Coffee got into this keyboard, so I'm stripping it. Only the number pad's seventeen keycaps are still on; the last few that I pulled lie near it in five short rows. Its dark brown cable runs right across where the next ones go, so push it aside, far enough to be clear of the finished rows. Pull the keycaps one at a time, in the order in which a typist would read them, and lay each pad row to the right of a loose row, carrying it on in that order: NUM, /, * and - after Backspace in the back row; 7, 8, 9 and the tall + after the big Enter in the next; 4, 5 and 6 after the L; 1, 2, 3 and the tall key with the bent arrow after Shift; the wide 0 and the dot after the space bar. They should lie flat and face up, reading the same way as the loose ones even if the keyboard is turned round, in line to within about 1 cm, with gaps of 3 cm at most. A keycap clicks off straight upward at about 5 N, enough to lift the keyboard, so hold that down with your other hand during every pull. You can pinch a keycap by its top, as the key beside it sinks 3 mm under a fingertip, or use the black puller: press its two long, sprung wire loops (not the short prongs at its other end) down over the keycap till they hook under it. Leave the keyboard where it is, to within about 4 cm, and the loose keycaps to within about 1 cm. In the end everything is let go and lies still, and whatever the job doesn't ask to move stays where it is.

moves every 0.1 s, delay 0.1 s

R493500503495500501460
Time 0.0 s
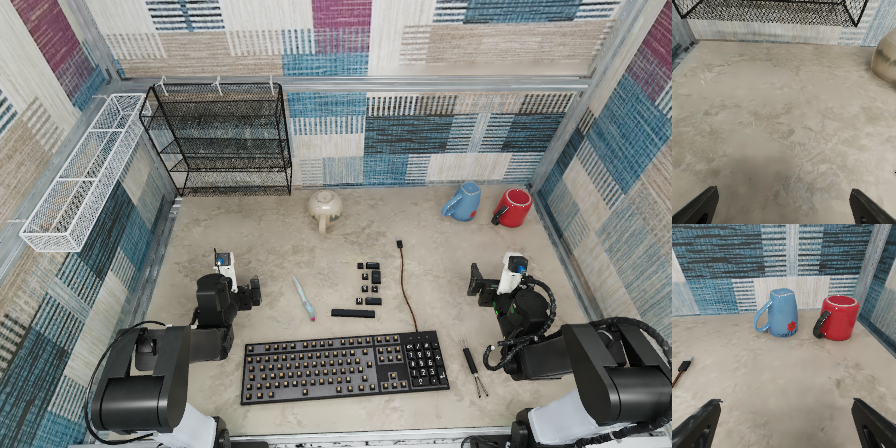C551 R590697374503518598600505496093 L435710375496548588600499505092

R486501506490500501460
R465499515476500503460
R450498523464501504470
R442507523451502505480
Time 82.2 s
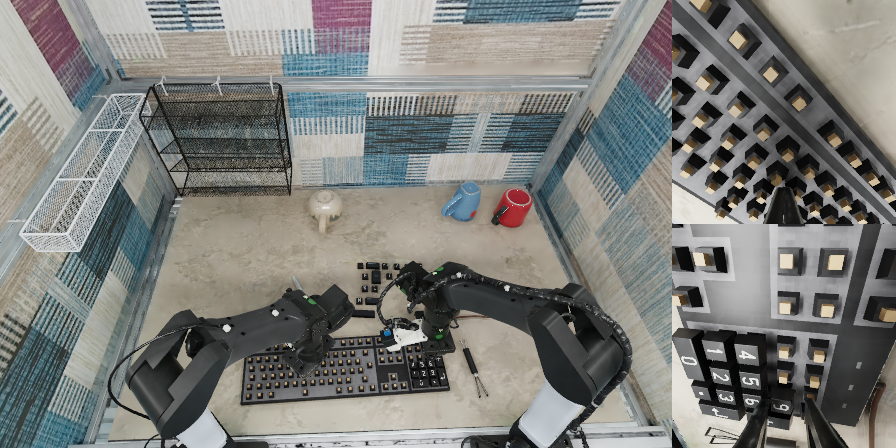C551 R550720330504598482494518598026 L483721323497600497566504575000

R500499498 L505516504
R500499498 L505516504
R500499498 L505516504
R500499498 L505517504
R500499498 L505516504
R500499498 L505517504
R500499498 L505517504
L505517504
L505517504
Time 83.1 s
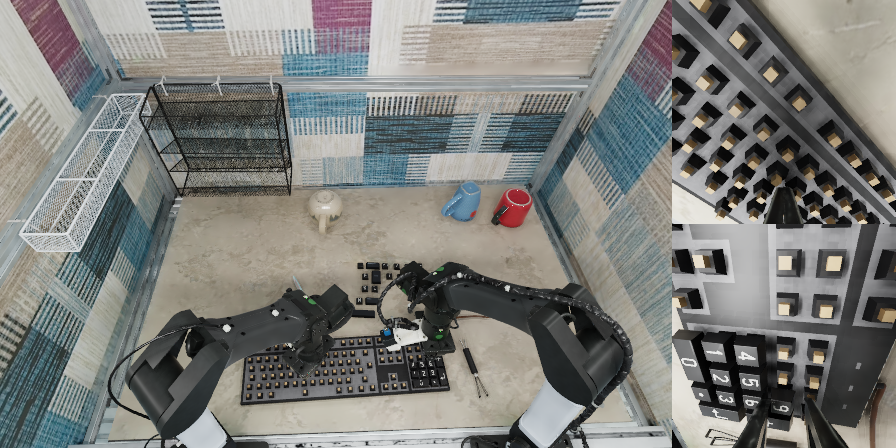C551 R549720330503598482495518598026 L483721323497600497566504575000

L505516504
L505516504
L505516504
L505516504
R501500499500500500474 L505516504
R501500499500500500474 L505516504
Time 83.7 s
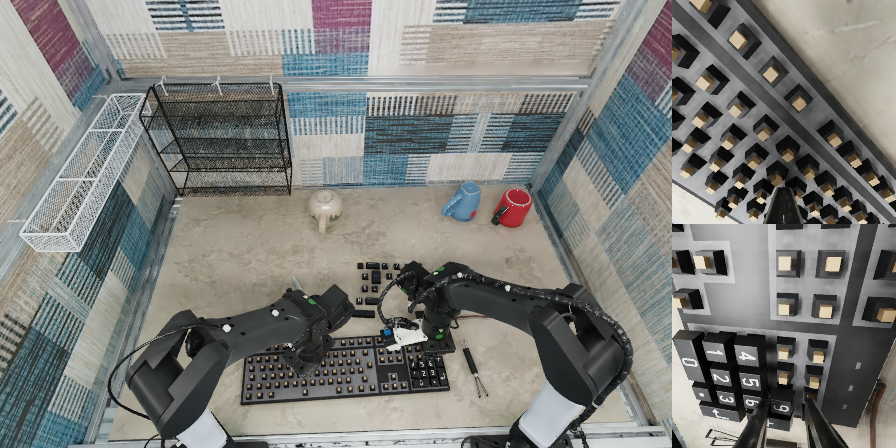C551 R549720329503598482495519598020 L483721323497600497566504575000

R501500502501500499486 L504516504
R501499502501500499486 L505516504
R501499502501500499486 L505516504
R500495502 L504516504
R500491501 L505515504
R500482502 L505515504
R500474502 L505515504
R500465502 L505515504
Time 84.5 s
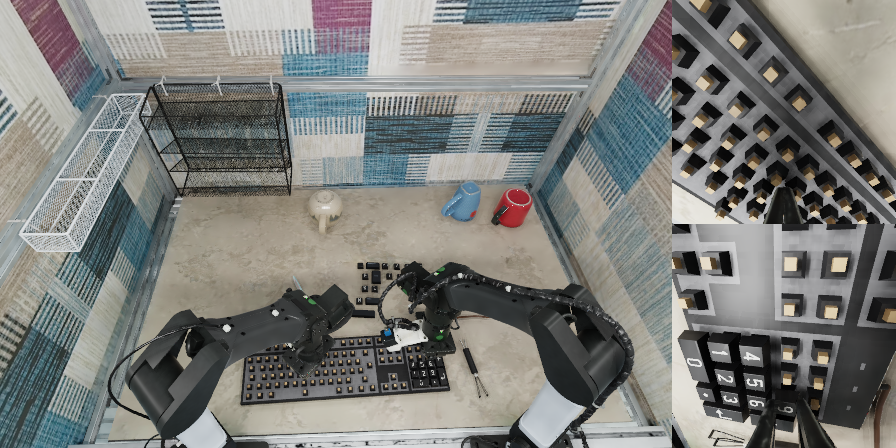C551 R549720329502598481495519598015 L483721323497600497566504575000

R500463502 L505515504
R499470502 L505515504
R499476503 L505515504
R498484510 L505515504
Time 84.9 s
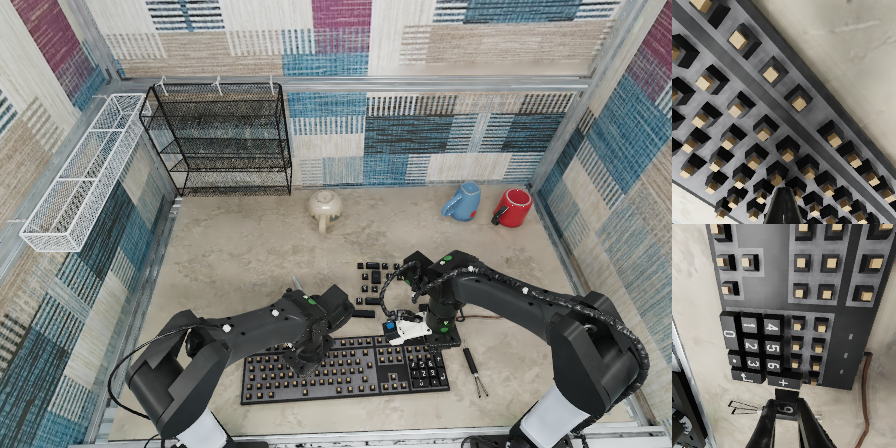C551 R550710328503598481495519598015 L483721323497600497566504575000

R496488518 L505515504
R495493537503501501490 L505515504
R495498552503502500490 L505515504
R495502563503502500490 L504515504
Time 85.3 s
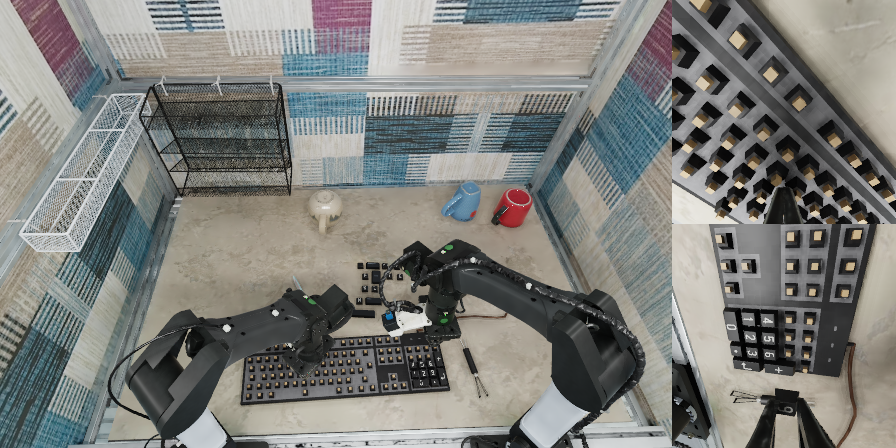C551 R549705333502598480497520598015 L483721323497600497566504575000

R496503565503500499490 L505515504
R497504565504499499490 L505515504
R498506564503499499490 L505515504
R500510563503500498490 L505515504
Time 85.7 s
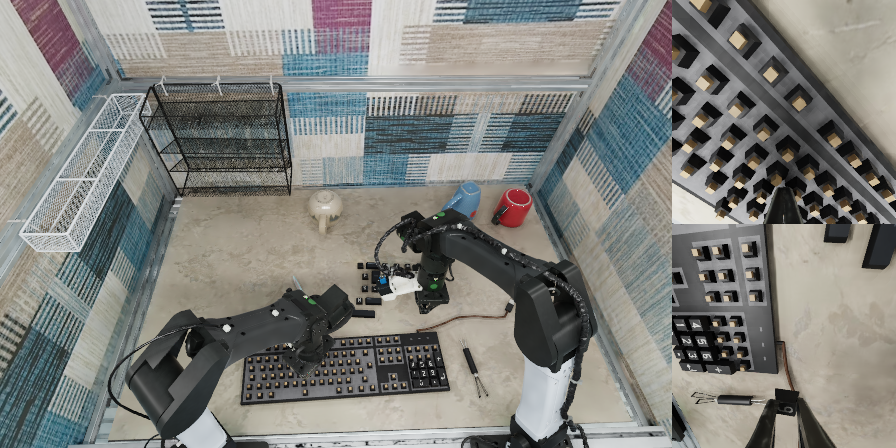C551 R547705353500598481502519598015 L483721323497600497566504575000

R500512563503500498490 L505515504
R501515562503500497490 L505515504
R501517562502499497490 L505515504
R503520548502499497490 L505515504
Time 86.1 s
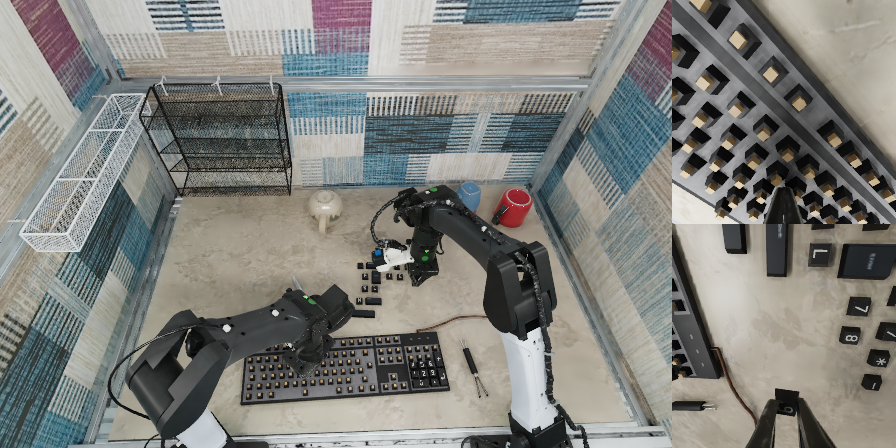C551 R545709372499599484505516599015 L483721323497600497566504575000

R504523534501499497490 L505515504
R506522515500498497490 L505515504
R504519511501498497490 L505515504
R503518509502498498490 L505515504
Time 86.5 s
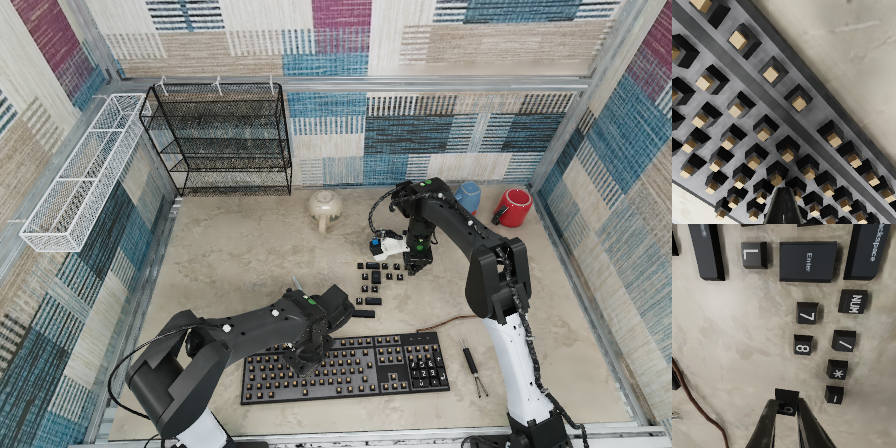C551 R545714381499598482506518598015 L483721323497600497566504575000

R503520509503498498490 L505515504
R503523509503498498490 L504515504
R502522510503498498490 L505515504
R500519512504498499490 L505515504
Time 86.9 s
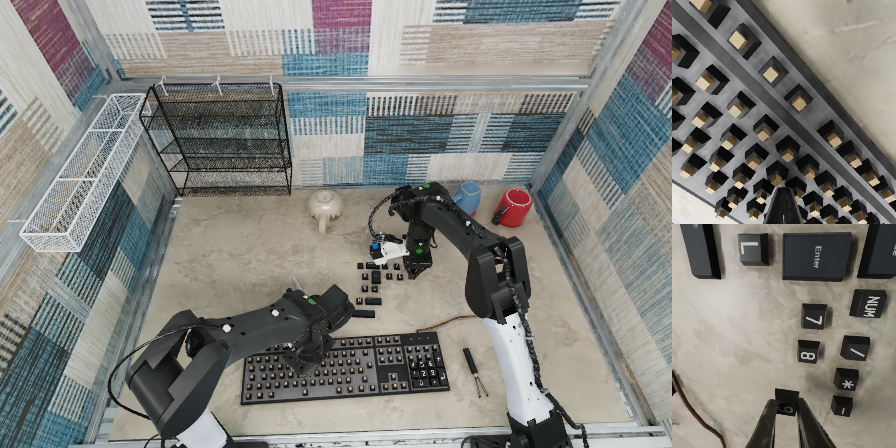C551 R546718380500598481506519598015 L483721323497600497566504575000

R500518511504498499490 L505515504
R500519509503498498490 L505515504
R500518508503498498490 L505515504
R500515510504498498490 L505515504
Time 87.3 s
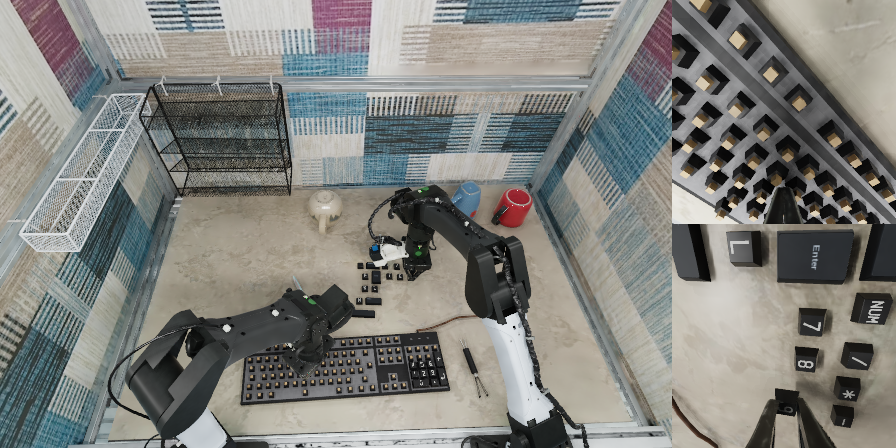C551 R545720381500598482506518598015 L483721323497600497566504575000

R501514509503498498490 L505515504
R502512510503498498490 L505515504
R502511510503498498490 L504516504
R502511509503498498490 L505516504
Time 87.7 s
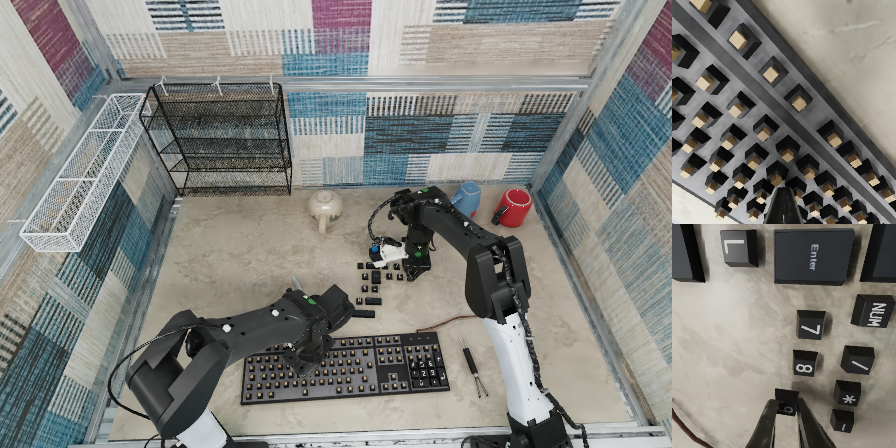C551 R545721381500598482506518598015 L483721323497600497566504575000

R501511509503498498490 L505516504
R501510508503499499490 L505516504
R501507506 L505516504
R501503504 L505516504
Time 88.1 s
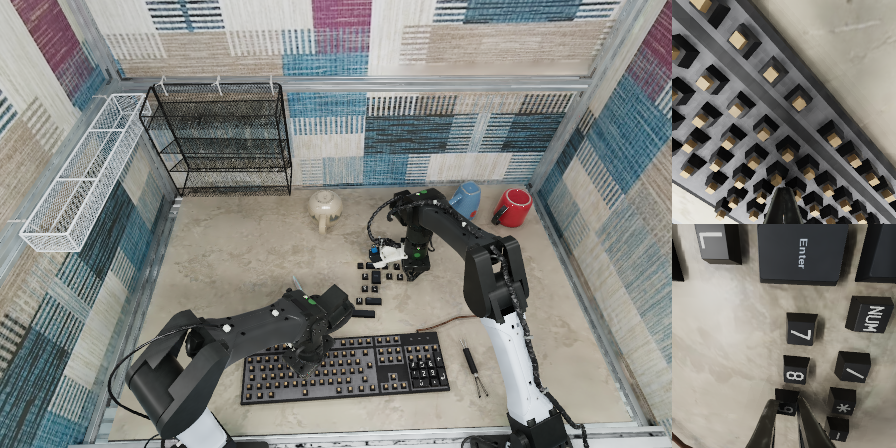C551 R546723382501599483505517598015 L483721323497600497566504575000

L505516504
L505516504
R500500498 L505516504
L505516504
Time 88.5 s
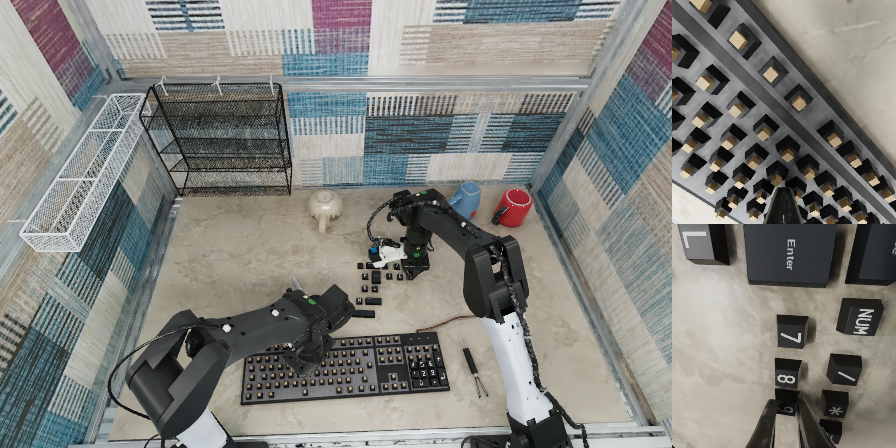C551 R546723383501599485505515599015 L483721323497600497566504575000

L505516504
L504516504
R500499499499500500514 L505516504
R500499499499500500507 L505516504
R500499499499500500505 L505516504
L505516504
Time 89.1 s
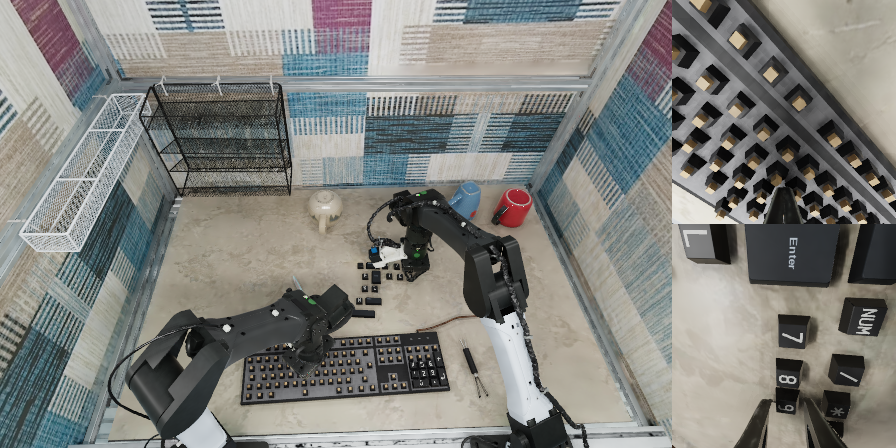C551 R546724383501599485505515599023 L483721323497600497566504575000

L505516504
L504516504
R499499501 L504516504
R499489503 L504516504
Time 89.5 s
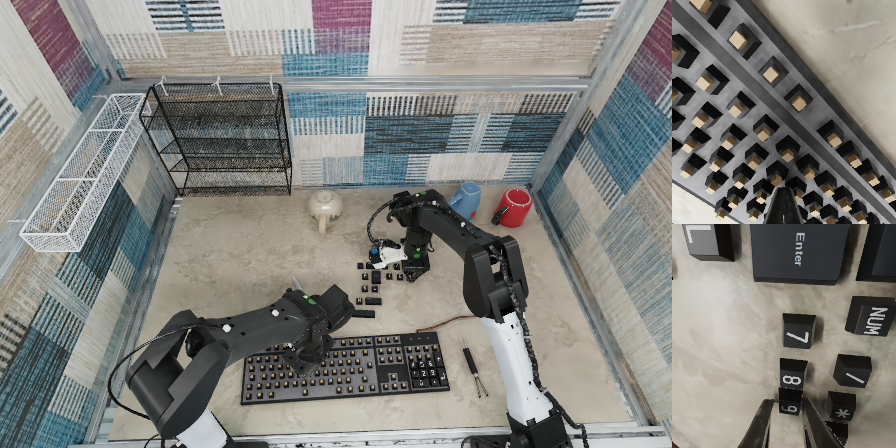C551 R546724382502599484505516599022 L483721323497600497566504575000

R499479504 L505516504
R500468495502499500500 L505516504
R503463482 L505516504
R508465455501498499524 L505516504
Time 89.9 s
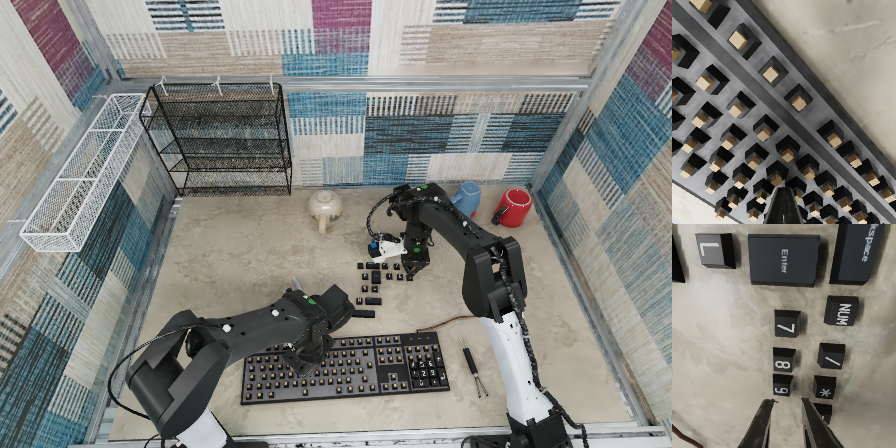C551 R546720383501599485505515599022 L483721323497600497566504575000

R511460438504497500524 L504516504
R509465429507496501513 L505516504
R504475436511496503500 L505516504
R504490439511497503500 L505516504
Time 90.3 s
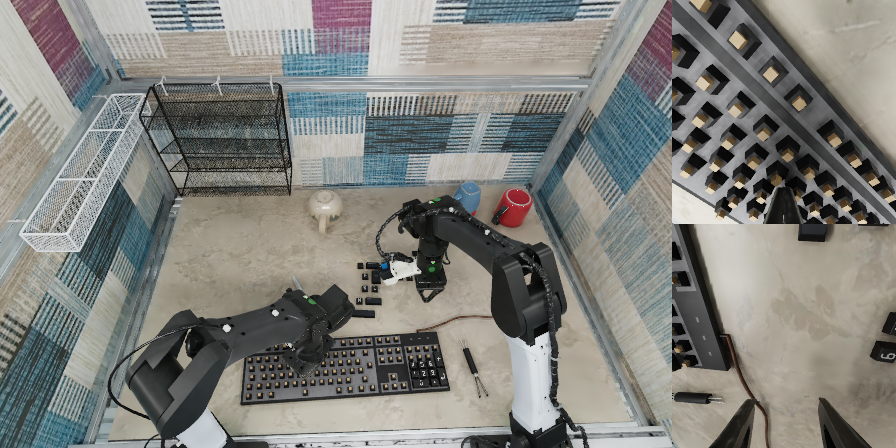C551 R551710361504598481501519598045 L483721323497600497566504575000

R505500439510498502500 L505516504
R506502438509499502500 L504516504
R505501438509499503500 L505516504
R503502454508500503500 L505516504
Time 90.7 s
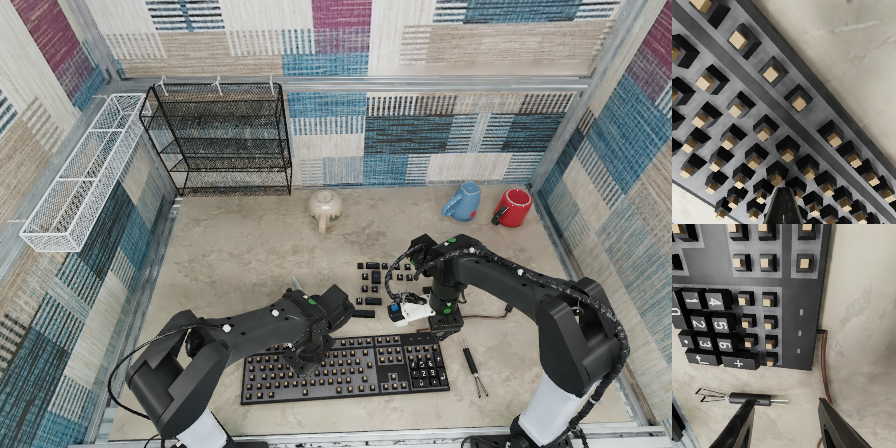C551 R554710337505599484495516599045 L483721323497600497566504575000

R502504469507501502500 L504516504
R499509489506503502500 L505516504
R498514497504503501500 L505516504
R498514502504503501500 L504516504
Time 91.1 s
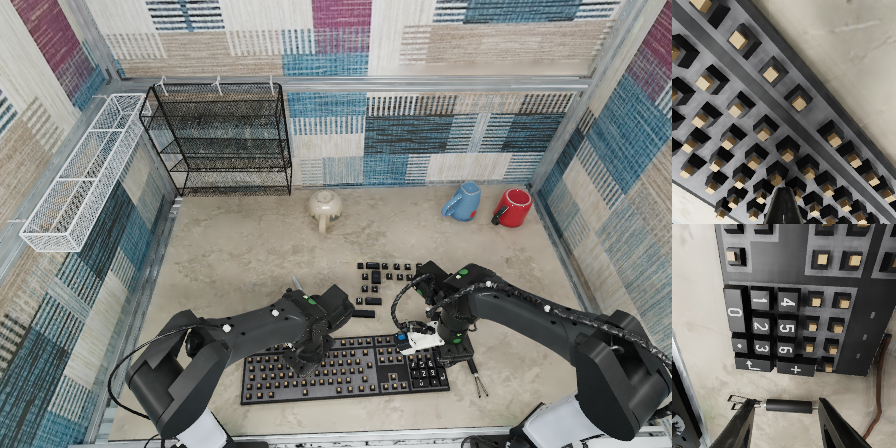C551 R556711325504599488493513599045 L483721323497600497566504575000

R497515503504502502500 L505516504
R498515502504501501500 L505516504
R498515502503501501500 L505516504
R498513503503501501500 L505516504
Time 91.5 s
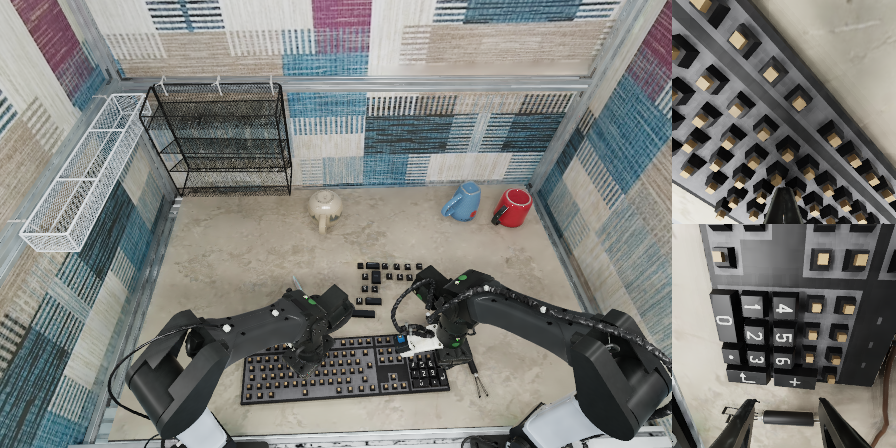C551 R555715325503599489494511599045 L483721323497600497566504575000

R498512503 L505516504
R499511503 L505516504
R499509503 L505516504
R499508502 L505516504
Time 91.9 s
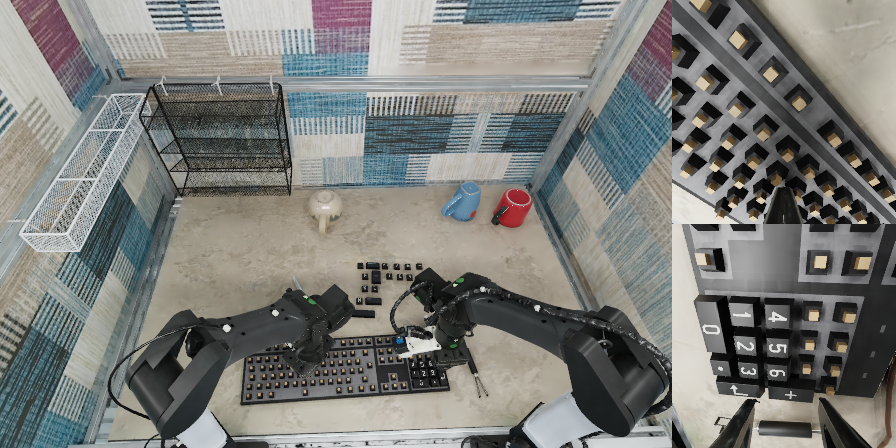C551 R555717326502599490494511599045 L483721323497600497566504575000

R500507502 L504516504
R501506501 L505515504
R501505500 L505515504
R501505500 L505515504
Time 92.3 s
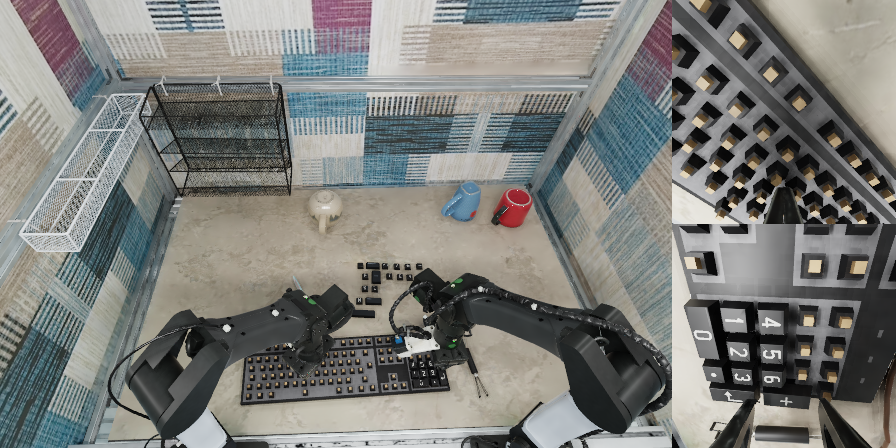C551 R554718327502599490494510599045 L483721323497600497566504575000

R502505500 L505515504
R501503500 L505515504
L505515504
L505515504
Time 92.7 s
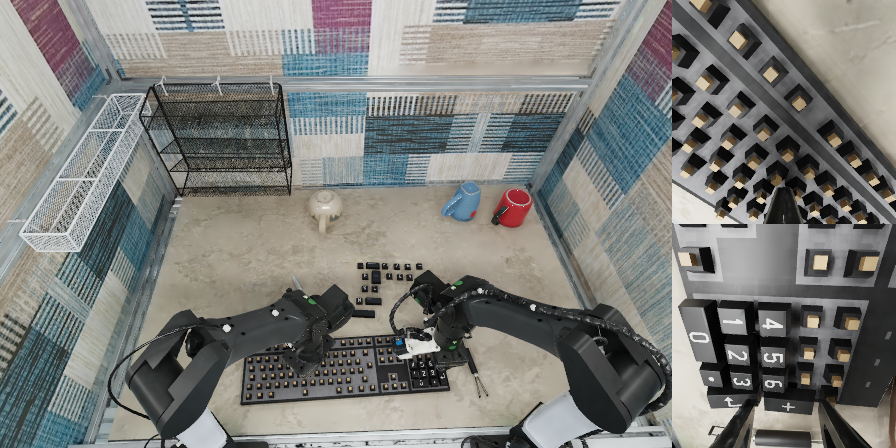C551 R555719326502600490494510599045 L483721323497600497566504575000

L505515504
L505515504
L504515504
R500499500500500500460 L505515504
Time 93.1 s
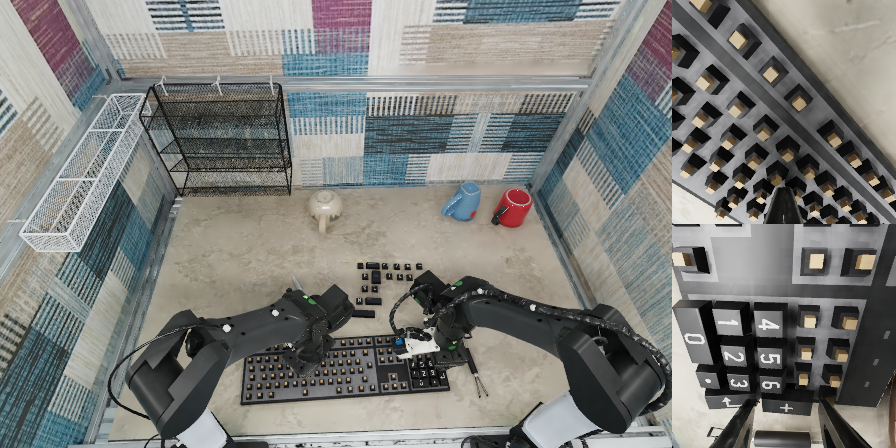C551 R555720327502600491495509599045 L483721323497600497566504575000

R500499500500500500460 L505515504
R500499500500500500466 L505515504
R500499500500500500466 L504515504
R500499500500500500466 L504515504
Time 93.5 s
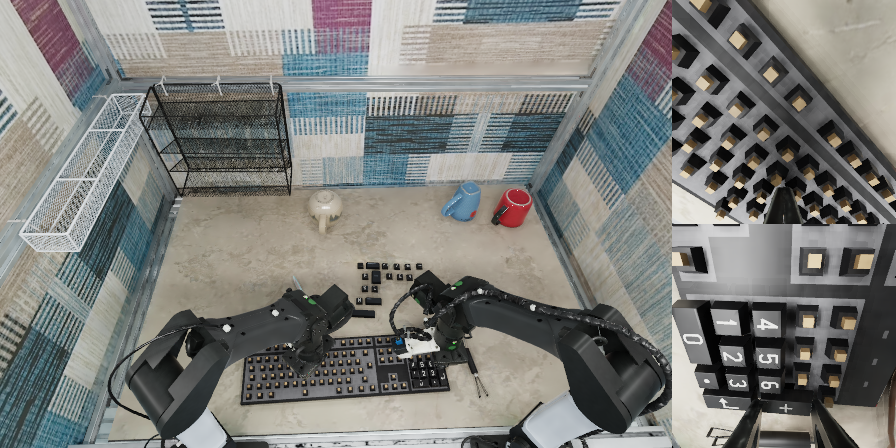C551 R555720327502600491495509599035 L483721323497600497566504575000

R500495500 L505516504
R499490501 L505516504
R499482501 L505516504
R499473501 L504516504
R499465501 L505516504
R500465500 L504516504
R502472497 L504516504
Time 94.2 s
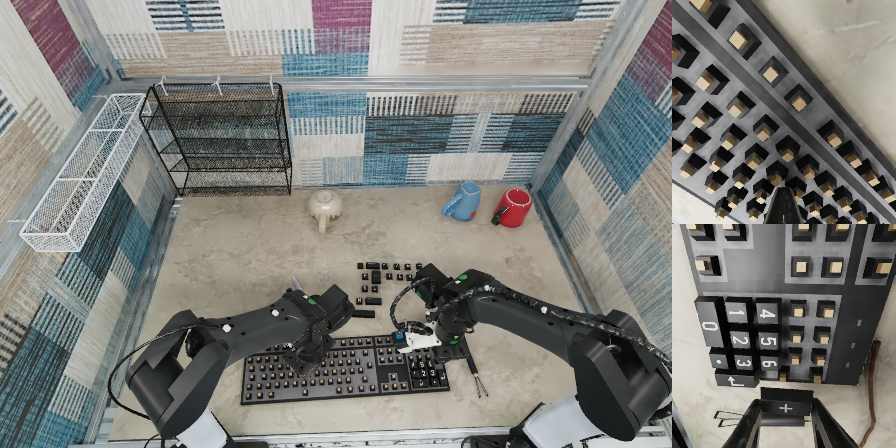C551 R554713328501600493495507600035 L483721323497600497566504575000

R502477496 L504516504
R502484503 L505516504
R501488511 L505516504
R500492531499501499490 L504516504
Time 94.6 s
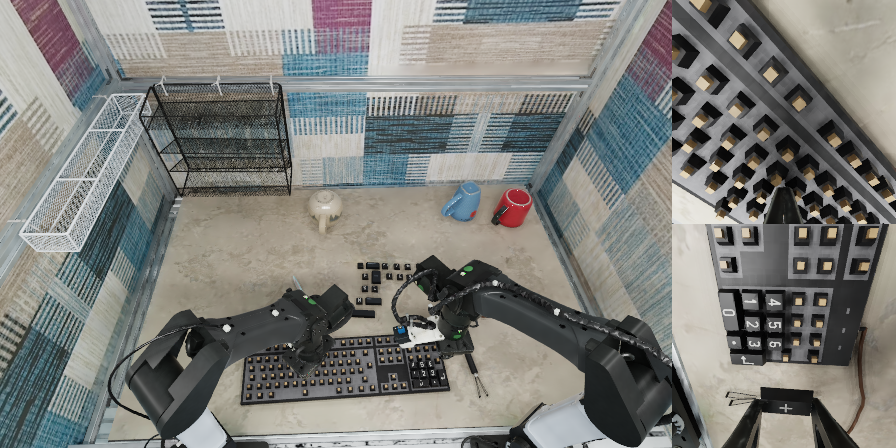C551 R554706328502600492495508600035 L483721323497600497566504575000

R500497547499502499490 L504516504
R500500558 L504516504
R500501559499500500490 L504516504
R500502559499499500490 L504516504
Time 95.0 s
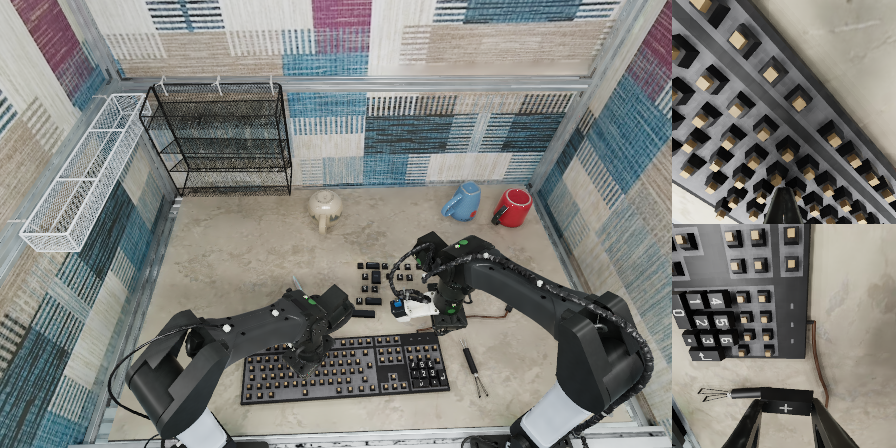C551 R554705342502600492501508600035 L483721323497600497566504575000

R500505558499499500490 L505515504
R501509557498499499490 L504515504
R501511556498499499490 L504515504
R502514556497500499490 L505515504
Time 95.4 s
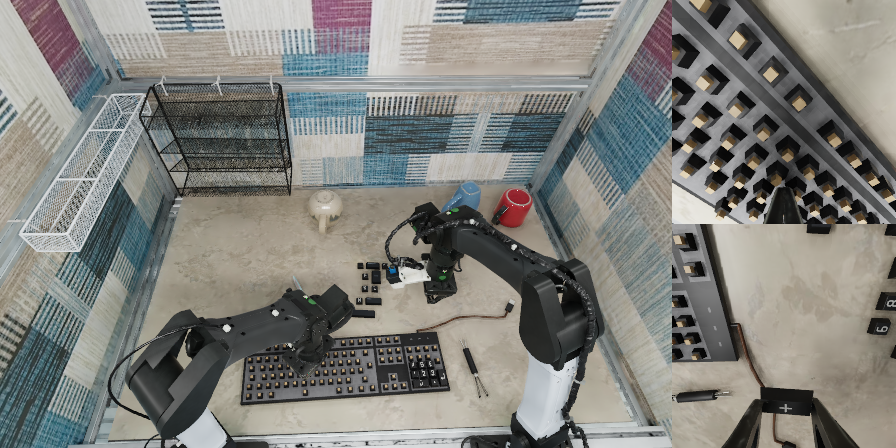C551 R553707362501600493503507600035 L483721323497600497566504575000

R503516556 L505515504
R504519542497500499490 L505515504
R504521527497499499490 L505515504
R504520508496498499490 L505515504
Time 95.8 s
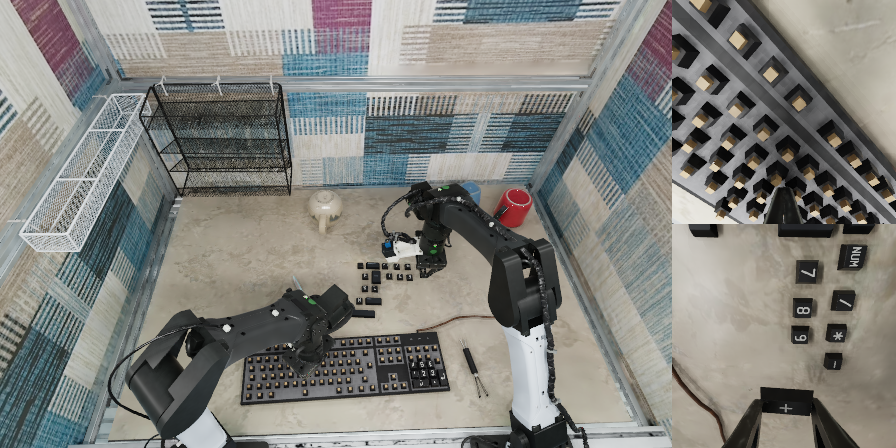C551 R553712381501600494506506600035 L483721323497600497566504575000

R502518504497498499490 L504515504
R502517503 L504515504
R502518503 L504515504
R502520502 L505515504
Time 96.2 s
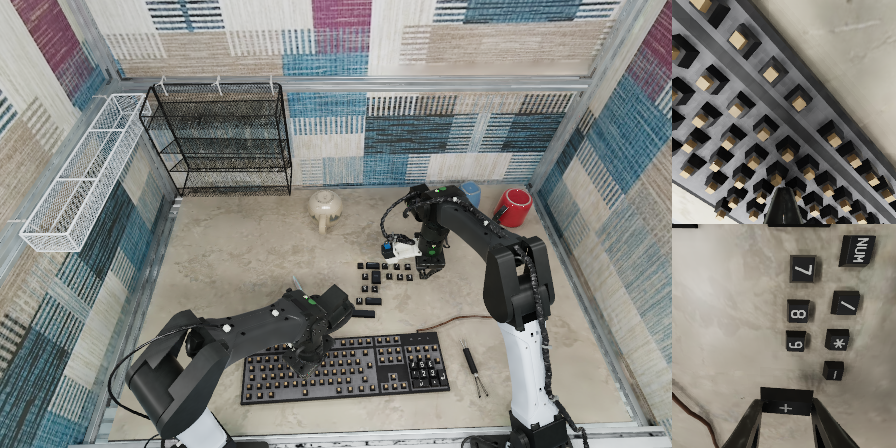C551 R553715382501600492506508600035 L483721323497600497566504575000

R502522500 L504515504
R501522500 L504515504
R500521500 L504515504
R500519500 L505515504
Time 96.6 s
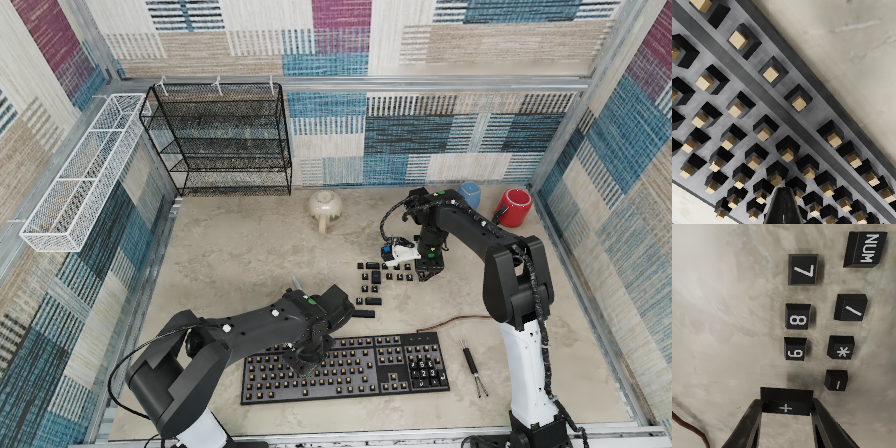C551 R553718382501600492506508600035 L483721323497600497566504575000

R500518499 L504516504
R501515499 L505515504
R502513499 L505516504
R502511500 L505516504
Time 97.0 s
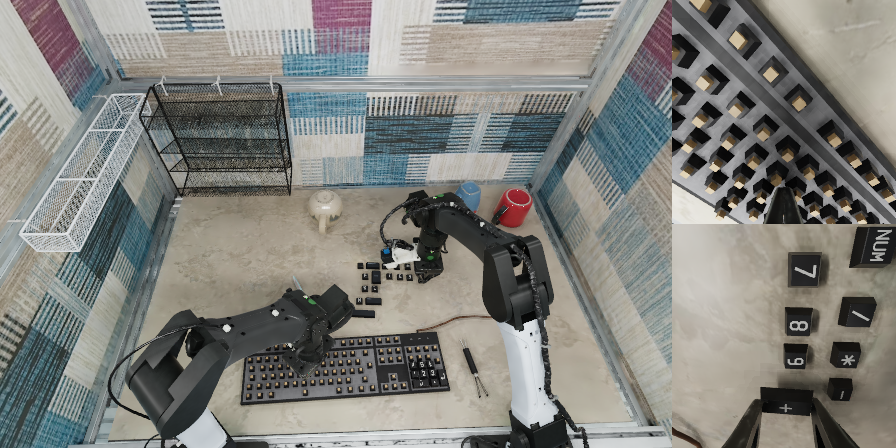C551 R553720381501600492506508600035 L483721323497600497566504575000

R502511500 L504516504
R502511500 L504516504
R502510499 L504516504
R501506499 L504516504
